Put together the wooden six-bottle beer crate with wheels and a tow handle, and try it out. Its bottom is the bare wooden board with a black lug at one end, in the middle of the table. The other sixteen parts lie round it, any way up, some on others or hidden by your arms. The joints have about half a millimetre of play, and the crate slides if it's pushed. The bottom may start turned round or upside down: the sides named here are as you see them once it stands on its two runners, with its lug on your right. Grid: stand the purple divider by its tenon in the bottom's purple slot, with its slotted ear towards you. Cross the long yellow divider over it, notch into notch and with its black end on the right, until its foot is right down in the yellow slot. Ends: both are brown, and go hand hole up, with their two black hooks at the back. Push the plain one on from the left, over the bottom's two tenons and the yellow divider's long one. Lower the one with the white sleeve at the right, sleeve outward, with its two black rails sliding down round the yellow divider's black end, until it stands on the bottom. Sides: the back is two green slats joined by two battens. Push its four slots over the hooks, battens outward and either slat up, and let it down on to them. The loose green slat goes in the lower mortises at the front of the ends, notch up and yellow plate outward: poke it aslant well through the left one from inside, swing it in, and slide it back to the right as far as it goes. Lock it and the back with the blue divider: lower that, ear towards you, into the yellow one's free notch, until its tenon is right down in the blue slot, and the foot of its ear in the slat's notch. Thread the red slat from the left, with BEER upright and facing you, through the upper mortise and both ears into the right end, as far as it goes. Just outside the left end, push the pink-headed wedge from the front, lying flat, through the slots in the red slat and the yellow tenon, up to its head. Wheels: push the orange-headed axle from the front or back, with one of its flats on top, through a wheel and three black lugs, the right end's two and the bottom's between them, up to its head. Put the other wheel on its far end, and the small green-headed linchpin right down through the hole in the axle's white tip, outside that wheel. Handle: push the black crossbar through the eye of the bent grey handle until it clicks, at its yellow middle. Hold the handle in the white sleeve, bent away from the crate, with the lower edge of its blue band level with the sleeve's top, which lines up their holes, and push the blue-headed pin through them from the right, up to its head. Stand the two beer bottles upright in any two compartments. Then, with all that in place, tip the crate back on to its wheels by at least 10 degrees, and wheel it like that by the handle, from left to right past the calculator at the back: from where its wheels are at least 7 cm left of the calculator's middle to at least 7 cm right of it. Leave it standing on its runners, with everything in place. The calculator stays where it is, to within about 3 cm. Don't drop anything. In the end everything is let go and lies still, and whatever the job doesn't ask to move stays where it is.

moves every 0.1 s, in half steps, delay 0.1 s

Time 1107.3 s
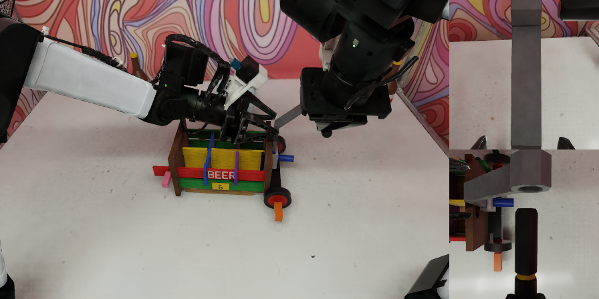C543 R537570340503592540600501491013 L523585363596526492491501400049

L515516495494498503500
L510512494494498503500
L505510496494498503500
L505510496494498503500
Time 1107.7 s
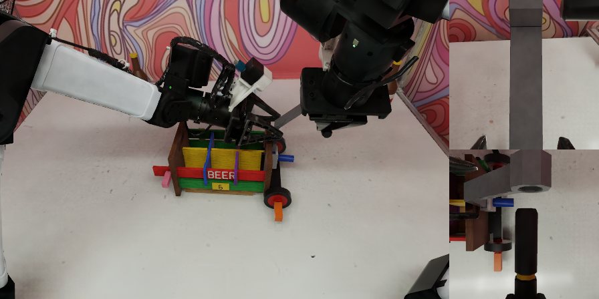C543 R537570340503592540600501491013 L525586362596526492491501400049

L505510496494498503500
L506510494494500503500
L505510496494500503500
L503510495
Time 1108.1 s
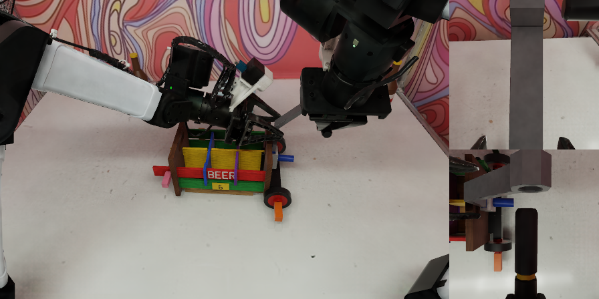C543 R537570340503592540600501491013 L525586362596526492491500400049

L499508497
L499504497
L498504499
L498504499
